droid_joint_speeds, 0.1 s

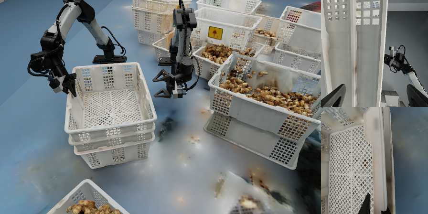R joints -16 120 96 -48 -31 -21, 474 -256 288, 39 42 -82, 26 -90 -34, 13. L joints 9 121 34 79 67 -83, 386 118 280, 54 -84 -6, 4 -4 100, 92. Camera 1200 188 911, -73 -4 -68, -6 100 0

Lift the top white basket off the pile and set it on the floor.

[0.00, 0.01, 0.01, 0.00, 0.01, 0.00, 1.00, 0.00, -0.01, 0.00, 0.00, -0.02, -0.01, 0.00]
